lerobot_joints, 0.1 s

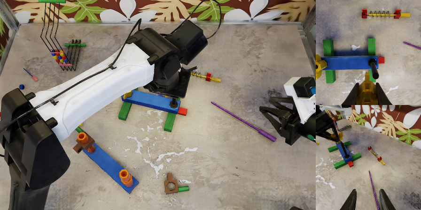R joints -23 54 32 -20 -55 -37, 278 -265 187, 69 60 -41, 65 -76 -1, 33. L joints -47 122 115 -65 -9 -29, 352 -27 150, 31 -10 -94, -28 -96 1, 25. Camera -6 -5 720, 48 1 -88, 1 -100 -1
{"right_j1.pos": -22.5, "right_j2.pos": 54.2, "right_j3.pos": 32.0, "right_j4.pos": -19.8, "right_j5.pos": -55.3, "right_j6.pos": -37.0, "right_grip.pos": 36, "left_j1.pos": -47.3, "left_j2.pos": 121.8, "left_j3.pos": 114.7, "left_j4.pos": -65.4, "left_j5.pos": -9.0, "left_j6.pos": -29.3, "left_grip.pos": 26}

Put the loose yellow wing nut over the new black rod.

{"right_j1.pos": -22.5, "right_j2.pos": 54.2, "right_j3.pos": 32.0, "right_j4.pos": -19.8, "right_j5.pos": -55.3, "right_j6.pos": -37.0, "right_grip.pos": 37, "left_j1.pos": -48.5, "left_j2.pos": 124.3, "left_j3.pos": 117.8, "left_j4.pos": -64.2, "left_j5.pos": -10.4, "left_j6.pos": -30.9, "left_grip.pos": 0}
